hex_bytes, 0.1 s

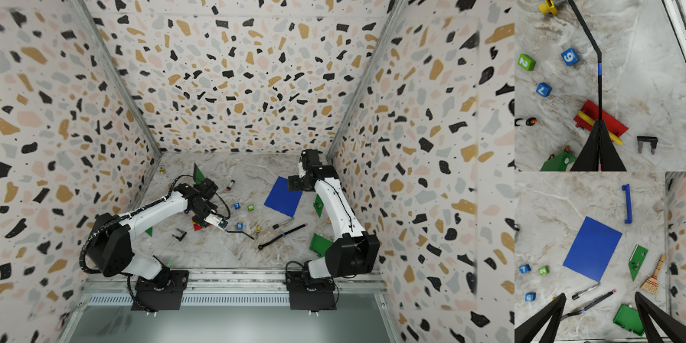R 219 657 470, 0 90 44, 100 -1 1, 93. L -173 773 349, 23 97 1, -51 13 -85, 4. Camera 872, 3 76 64, 100 -4 0

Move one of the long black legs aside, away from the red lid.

80080080080080080000081574680981E7F476DFFF
